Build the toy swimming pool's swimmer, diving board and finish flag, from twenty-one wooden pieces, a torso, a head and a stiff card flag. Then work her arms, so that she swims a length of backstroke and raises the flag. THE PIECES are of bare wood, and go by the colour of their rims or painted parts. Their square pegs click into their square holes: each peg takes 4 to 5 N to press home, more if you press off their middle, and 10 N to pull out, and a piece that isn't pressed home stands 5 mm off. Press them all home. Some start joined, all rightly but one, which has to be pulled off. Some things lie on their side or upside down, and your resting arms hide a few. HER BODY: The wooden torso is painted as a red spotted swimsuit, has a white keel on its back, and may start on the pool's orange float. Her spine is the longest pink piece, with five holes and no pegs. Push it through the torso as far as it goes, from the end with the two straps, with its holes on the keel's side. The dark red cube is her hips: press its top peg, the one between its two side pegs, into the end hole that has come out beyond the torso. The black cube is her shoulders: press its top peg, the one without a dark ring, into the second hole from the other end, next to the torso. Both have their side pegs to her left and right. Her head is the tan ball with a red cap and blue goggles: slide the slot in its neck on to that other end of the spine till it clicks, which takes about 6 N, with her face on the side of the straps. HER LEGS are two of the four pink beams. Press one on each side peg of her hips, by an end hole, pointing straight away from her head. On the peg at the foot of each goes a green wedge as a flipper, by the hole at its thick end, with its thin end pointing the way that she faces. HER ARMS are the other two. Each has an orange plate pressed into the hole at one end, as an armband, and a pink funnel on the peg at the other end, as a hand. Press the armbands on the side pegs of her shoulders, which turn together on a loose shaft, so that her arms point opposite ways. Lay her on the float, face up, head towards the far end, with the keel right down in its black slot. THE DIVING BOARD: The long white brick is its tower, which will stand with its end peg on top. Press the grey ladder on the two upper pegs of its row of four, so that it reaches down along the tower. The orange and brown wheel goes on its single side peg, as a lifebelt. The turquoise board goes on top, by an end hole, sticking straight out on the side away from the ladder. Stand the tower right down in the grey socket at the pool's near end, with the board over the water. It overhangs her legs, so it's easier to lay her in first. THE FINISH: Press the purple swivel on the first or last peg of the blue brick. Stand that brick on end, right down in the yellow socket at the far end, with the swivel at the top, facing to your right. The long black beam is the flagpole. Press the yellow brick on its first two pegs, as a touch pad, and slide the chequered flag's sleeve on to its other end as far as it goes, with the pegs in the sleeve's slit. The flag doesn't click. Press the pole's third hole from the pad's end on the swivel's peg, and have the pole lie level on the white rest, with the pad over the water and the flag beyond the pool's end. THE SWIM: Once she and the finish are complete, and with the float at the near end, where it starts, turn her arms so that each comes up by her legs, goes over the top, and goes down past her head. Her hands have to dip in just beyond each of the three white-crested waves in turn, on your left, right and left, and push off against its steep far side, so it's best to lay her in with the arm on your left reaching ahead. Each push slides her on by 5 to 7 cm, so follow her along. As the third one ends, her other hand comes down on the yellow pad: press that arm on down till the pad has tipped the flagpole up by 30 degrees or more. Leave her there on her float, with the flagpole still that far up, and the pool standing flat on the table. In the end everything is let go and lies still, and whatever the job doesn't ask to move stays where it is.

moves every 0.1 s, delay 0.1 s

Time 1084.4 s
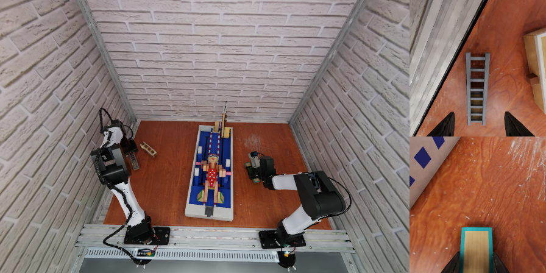C551 R564722368476570567595503531031 L391710381496600506585500552055

R502503498 L508516480489504495500
L508516480489504495500
L507514482490503495500
L506508484492502496500
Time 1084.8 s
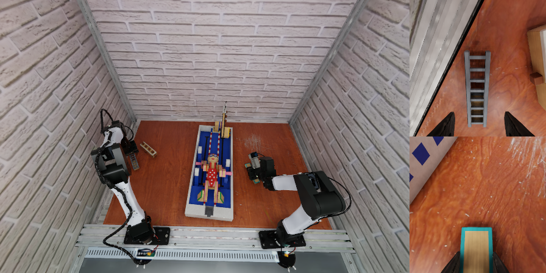C551 R564723368476570567595503531031 L392713379498600502587501550055

L504503489495501497500
L503500492497500498500
L503500493
L503500494
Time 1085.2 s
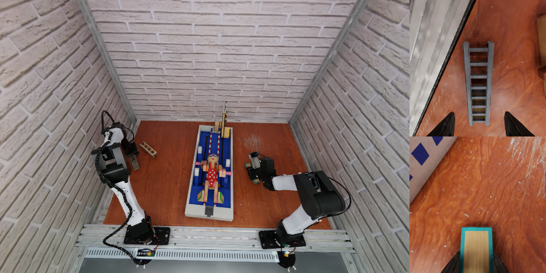C551 R564723368476570567595503531031 L392714377499600499587502549055

L503500494
L503500494
L503500494
L503500494
L502499495
L502499495
L502499496
L502499496
L502499497
L502505497
L502511496
L501514497
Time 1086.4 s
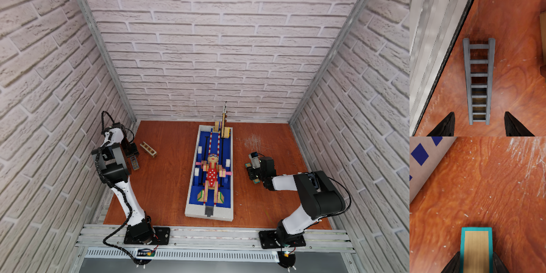C551 R564723368476570567595503531031 L393715376500600497587502549055

L500511499
L499509502
L499509502
L499510501
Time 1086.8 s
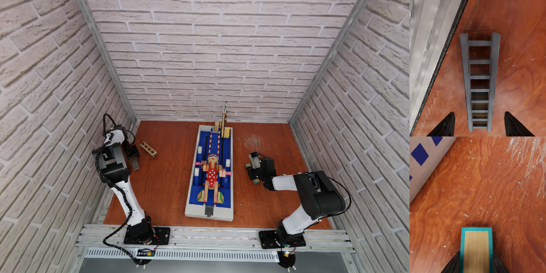C551 R564723368476570567595503531031 L393718376500600497587502549055

L500511501
L500511501
L500509501
L500506501
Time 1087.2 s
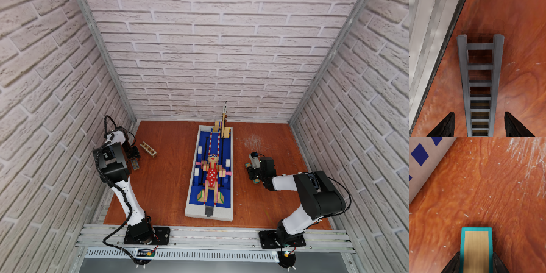C551 R564723368476570567595503531031 L393721375500600497587502549055

L500503501
L500502501
L500502501
hold
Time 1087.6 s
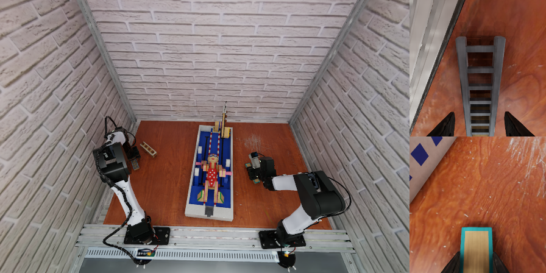C551 R565723368476570567595503531031 L393721376500600497587502549055

hold
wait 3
L500501500500500500460
L500500500500500500460
L500500500500500500463
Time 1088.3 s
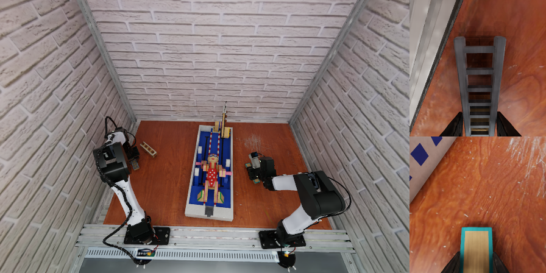C551 R565723368476570567595503531031 L393722376501600497587500549031

L499500500500500500470
L499500499500500501470
L499500499500500501470
hold
L499500498
L499500498
L499500498
L499500498
hold
L499500498
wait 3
R500500500500500499521
R500500500500500499521
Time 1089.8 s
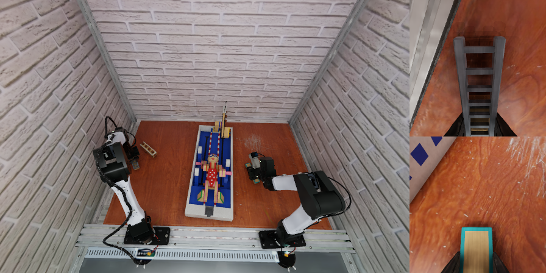C551 R565723368476570567595503530032 L393722376501600497587500549031

R500500500500499500519
hold
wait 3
R502484493 L500490498
R504469485 L500480498
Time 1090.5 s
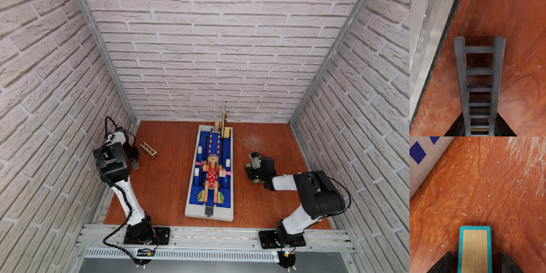C551 R565723367477571567595503530050 L393722376501600497587500549031

R516456481500506499525 L501473501
R524448484502512499525 L502466502501499500490
R540464486500522498513 L504464508504497501490
R551479489497531497500 L507466510505496501490
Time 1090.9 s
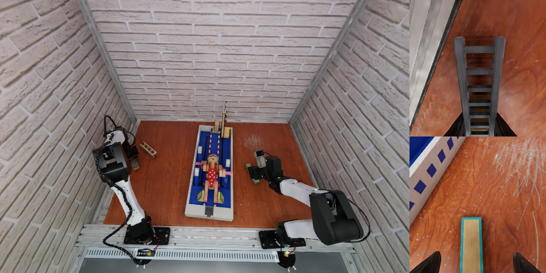C551 R571709362482568571597502522075 L393719376502600496587501550031

R559488490498537497500 L515465515507492501490
R561488490501539497500 L521462522510489501490
R561485489505540497500 L530459530513485501490
R562486486507541496500 L534458535515483500490
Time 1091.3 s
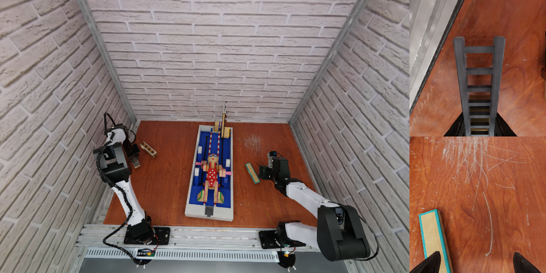C551 R588708359510571570599499487075 L398715378502600498582500557031

R560491480508541496500 L532460535516482500490
R560493476509541496500 L528462534516481500490
R558494473512541495500 L522465531515483500490
R557492472514541494500 L519467528514485500490
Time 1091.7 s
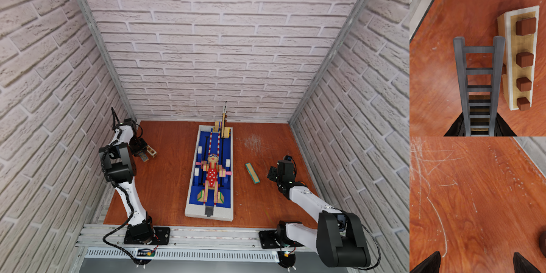C551 R605710351539568562587495450075 L407710384502600506573495568031

R553493472516539492500 L514470526513488501490
R550492473518538491500 L511472524512490501490
R542493478518533491500 L509474522512493501490
R535495483517528492500 L507475520511494501490
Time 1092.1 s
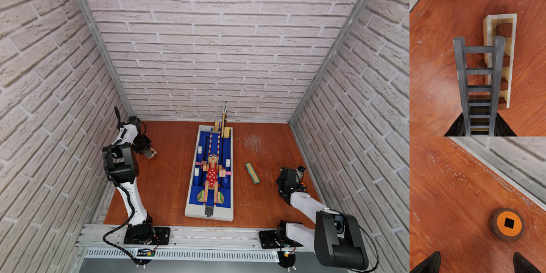C551 R619714340563561548564494423075 L411709388502599510566491575031

R527494491515520493500 L506478518510496501490
R522493497514515494500 L505481516509497501490
R517491504512510495500 L504483514508498501490
R513491508511507496500 L504486513507499501490
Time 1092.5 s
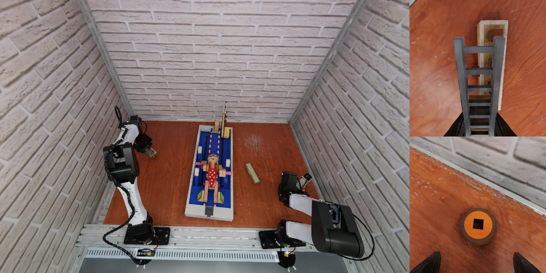C551 R626717336572556541551497414075 L412709390501599513563489577031

R510491509509504496500 L503487511507500501490
R509491507508503496500 L504489510506500501490
R507491506507503497500 L504490509505500501490
R506491506506502497500 L504489509505500501490
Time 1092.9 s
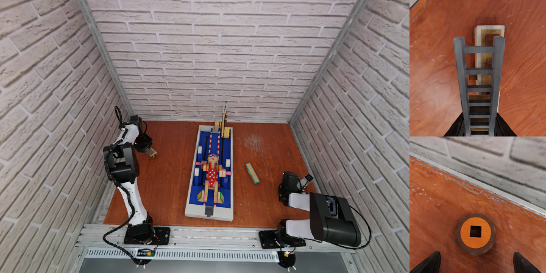C551 R628718337574554541549500413075 L412709391501599515563488577031

R505492506505501497500 L504490509505500501490
R505493505504501497500 L504491508504500501490
R504493505504501497500 L504491507504500501490
R503492505503501498500 L505491507504500501490
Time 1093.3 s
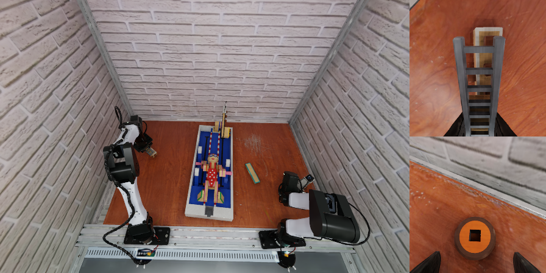C551 R628718338574553541548501412075 L412710392501599516563487577031

R503491504503501498500 L504491507504500500490
R503491504503501498500 L504490507504500501490
R503491504503501498500 L504490507504500501490
R502491504503501498500 L504490507504500501490
R502491504503500498500 L504490506504500500490
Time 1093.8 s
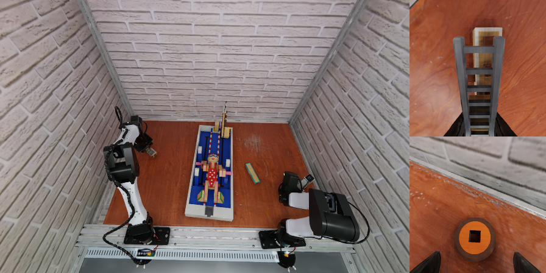C551 R629718338574552541548501412075 L412710392501599516563487577031

R502491504503500498500 L504490506503500500490
R502491504503500498500 L504489506503500500490
R502491505503501498500 L504489506503500500490
R502491505503501498500 L504489506503500500490
